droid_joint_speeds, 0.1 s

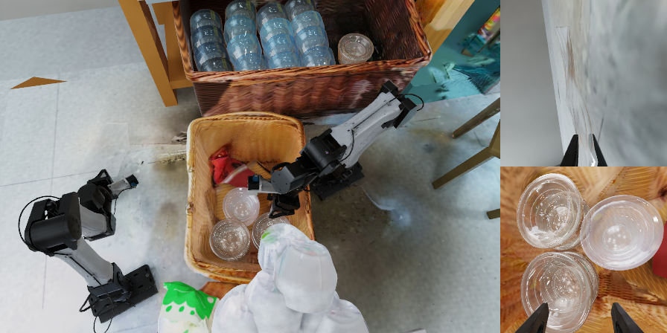R joints 96 66 58 -50 0 37, -29 -110 196, -5 54 -84, 84 -43 -33, 60. L joints -12 112 21 68 0 90, 392 317 40, 91 -19 -38, -37 9 -93, 11. Camera -210 61 1079, 33 -18 -92, -48 -88 0

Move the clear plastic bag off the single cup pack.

[0.03, 0.01, -0.01, 0.02, 0.03, 0.00, 0.35, -0.01, 0.00, 0.00, -0.01, -0.02, 0.03, 1.00]
